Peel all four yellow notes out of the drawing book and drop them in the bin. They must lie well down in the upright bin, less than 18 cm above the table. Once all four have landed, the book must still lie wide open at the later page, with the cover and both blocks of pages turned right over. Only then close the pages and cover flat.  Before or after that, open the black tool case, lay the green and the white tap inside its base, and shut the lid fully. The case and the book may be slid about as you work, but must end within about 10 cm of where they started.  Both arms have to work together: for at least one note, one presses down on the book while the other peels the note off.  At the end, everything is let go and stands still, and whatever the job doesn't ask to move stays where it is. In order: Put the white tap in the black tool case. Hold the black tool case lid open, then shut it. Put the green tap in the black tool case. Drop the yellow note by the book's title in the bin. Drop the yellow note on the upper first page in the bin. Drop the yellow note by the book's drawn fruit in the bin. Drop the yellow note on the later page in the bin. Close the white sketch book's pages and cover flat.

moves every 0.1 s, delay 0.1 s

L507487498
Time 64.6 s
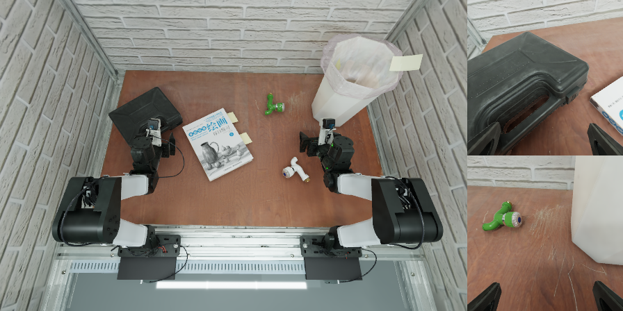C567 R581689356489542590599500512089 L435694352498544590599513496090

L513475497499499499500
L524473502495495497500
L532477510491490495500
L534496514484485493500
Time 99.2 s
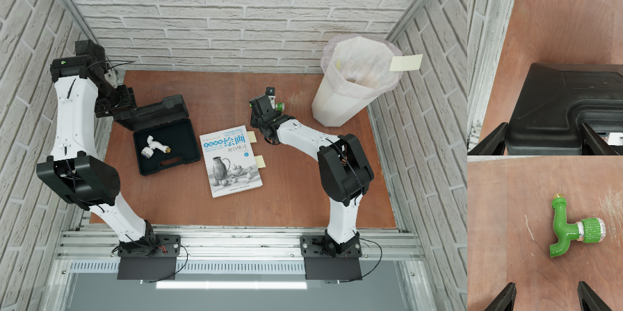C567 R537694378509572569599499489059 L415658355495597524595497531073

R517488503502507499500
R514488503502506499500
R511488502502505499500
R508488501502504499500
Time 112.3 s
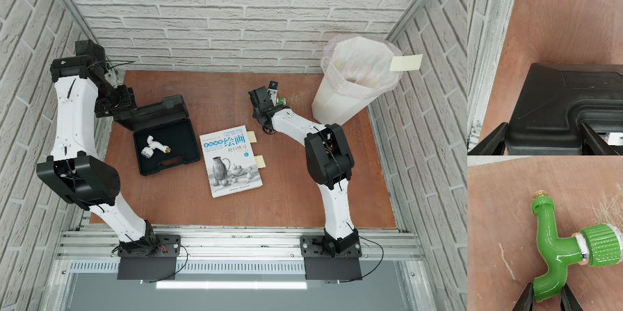C567 R542703391521572566596496474023 L415658355495597524595497531073

R497508505503500501490
R498507504
R498508503
R499509503
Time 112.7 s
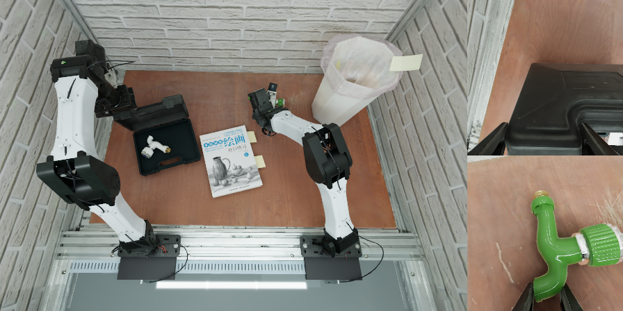C567 R542705391521572567596496474023 L415658355495597524595497531073

R498509502
R498508502
R499505502
R499502502
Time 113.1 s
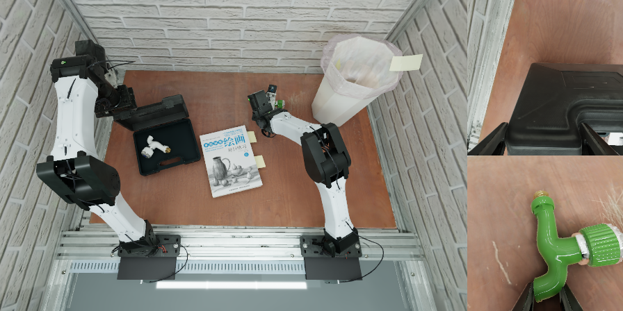C567 R542707391521572567596496474023 L415658355495597524595497531073

R498501502
R498501502
R498501502501499501522
R499502502501500501522
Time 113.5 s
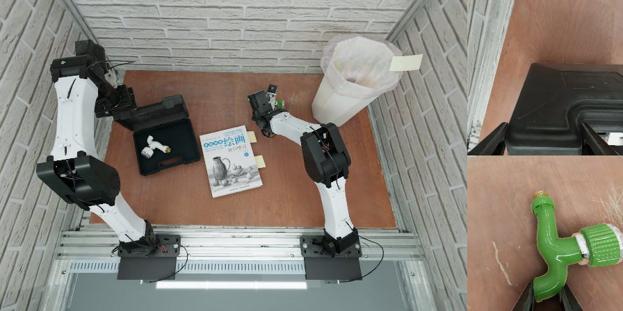C567 R542707391521571567596497474024 L415658355495597524595497531073

R499502501501499500519
R500504498
R500505497
R500504497
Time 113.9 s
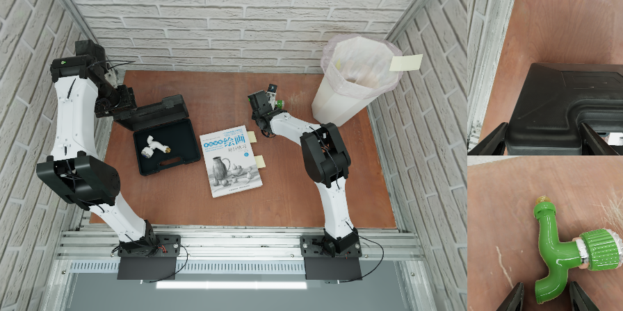C567 R541706392520570569596498473044 L415658355495597524595497531073

R499502498
R500502499
R500502499
R500502499
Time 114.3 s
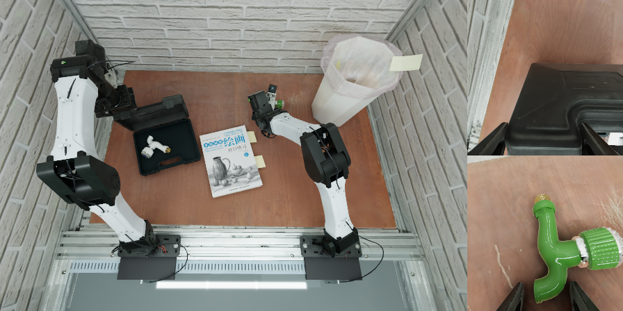C567 R541707392520570569596498473044 L415658355495597524595497531073

R499502499
R499502499
R499502499
R499502499
R500502499
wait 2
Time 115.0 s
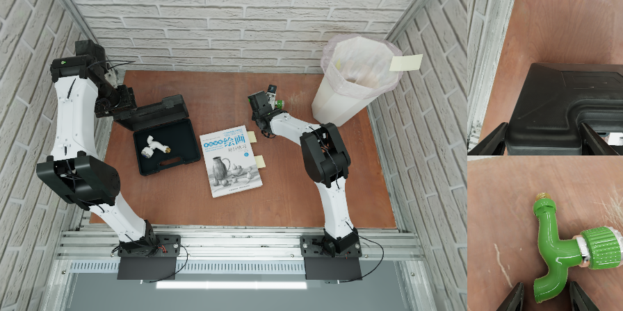C567 R541707392520570568597498474044 L415658355495597524595497531073

hold
R501500502
R503499505499499500500
R505499507
R506498508500498501500
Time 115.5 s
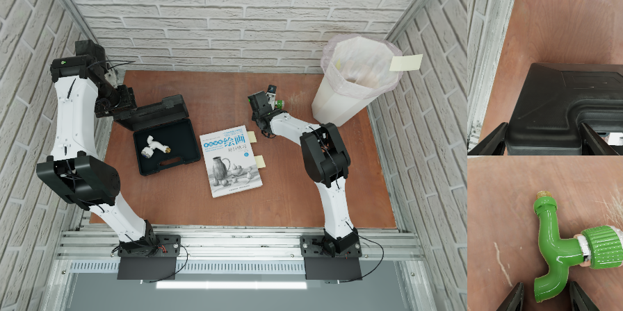C567 R542707392519571568597497475044 L415658355495597524595497531073

R506498509
R504498507
R502498506
R501498505
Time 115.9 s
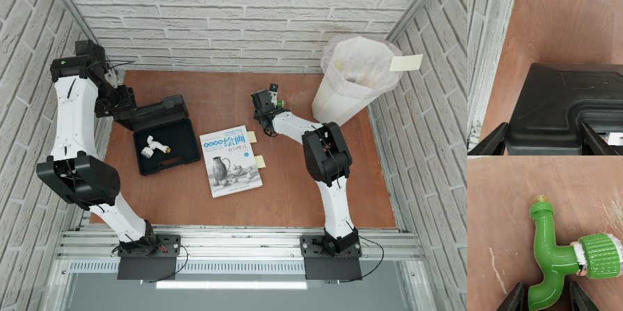C567 R543707393519571568597498476044 L415658355495597524595497531073

R500498504
R500498504
R500498504
R500498504
R500498503
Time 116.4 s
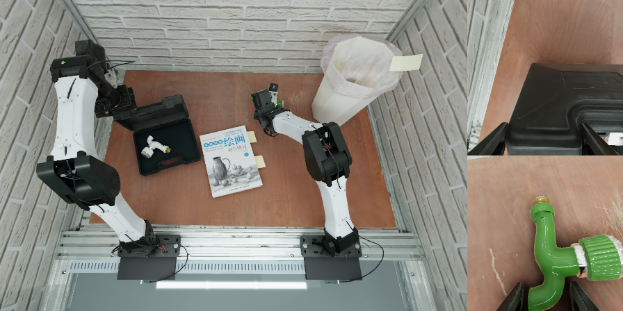C567 R543707394518571568597498476044 L415658355495597524595497531073

R500498502
R500498501
R500498501
R499498501
R500498501
R500498501
R500498501
R499498501
R499498501
R499498501
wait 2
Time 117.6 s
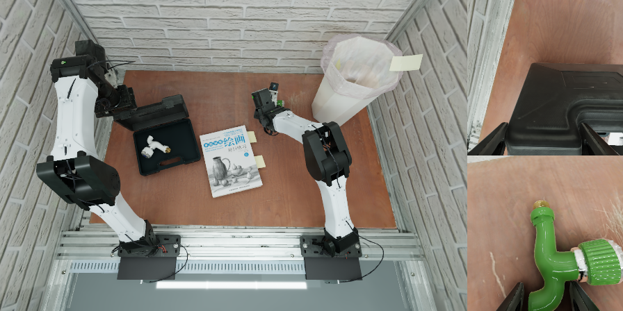C567 R543707394518571568597498476044 L415658355495597524595497531073

hold
R500500500500500500460
R500500500500500500460
R500500499500500499473
R500500500500500499473
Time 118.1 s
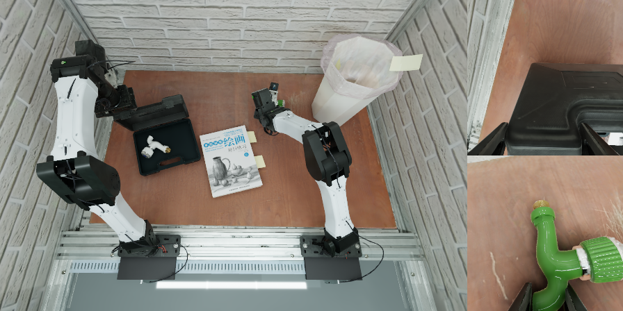C567 R543707394518571568597498476028 L415658355495597524595497531073

R500500500500500499473
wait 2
R501487499
R501475500
R501463500
R501452501
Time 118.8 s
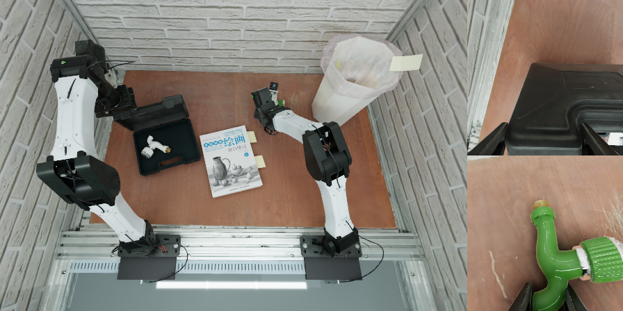C567 R543706394519572567597496477028 L415658355495597524595497531073

R500454502503500501490
R500458502505500502490
R500463502506500502490
R499467503506500503490
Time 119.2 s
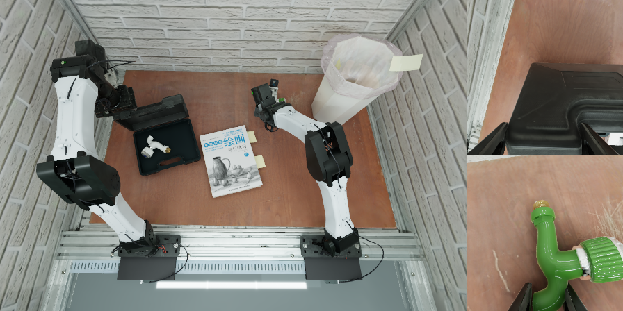C567 R543703394520574565597494477028 L415658355495597524595497531073

R499469503505501503490
R499469503505501503490
R499471503506501503490
R498477504505500502490
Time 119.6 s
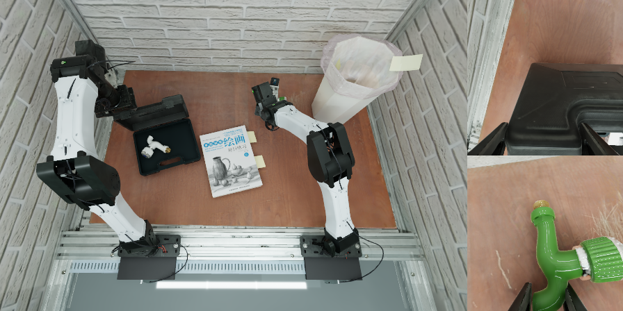C567 R543698394519573566597495477028 L415658355495597524595497531073

R499487503503500501490
hold
R500505501
R500505501
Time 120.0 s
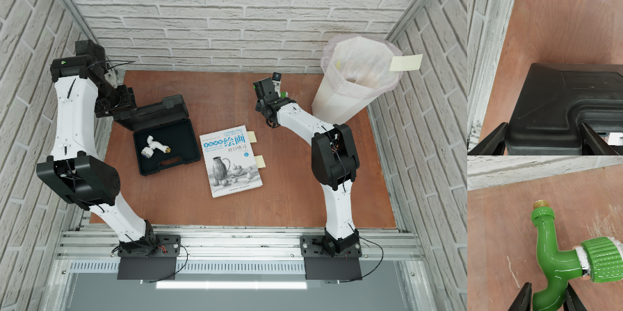C567 R543693394518571568597498477028 L415658355495597524595497531073

R500505501
R500505501
R500505501
R500505501
R500505501
R500505501
R500505500
R487503493500495500490
R474501486500489500490
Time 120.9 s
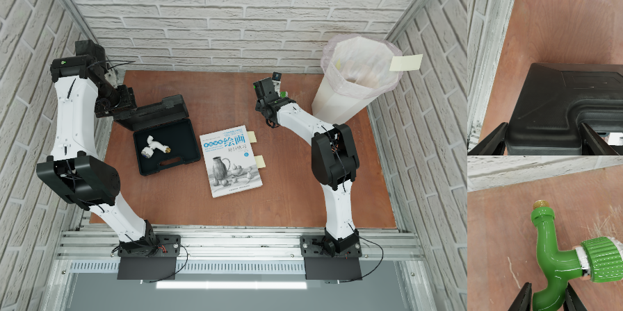C567 R543693395518570569597498477028 L415658355495597524595497531073

R465499479499485500490
R456495473498481500490
R451485472500479501490
R452476474502478503490
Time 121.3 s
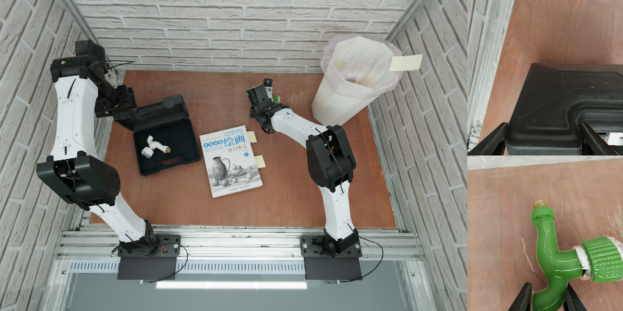C567 R535698389512572568599495488028 L415658355495597524595497531073

R454472476503478503490
R455472476503479504490
R455477475502479503490
R455481472501478503490
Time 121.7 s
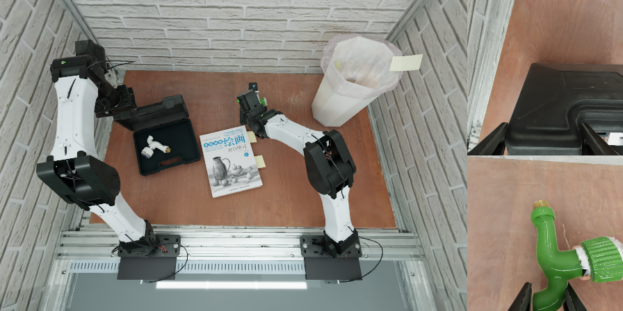C567 R521695383498572570600496507028 L415658355495597524595497531073

R455483470500478502490
R456483469500477502490
R456481469501478503490
R456481468501477503490
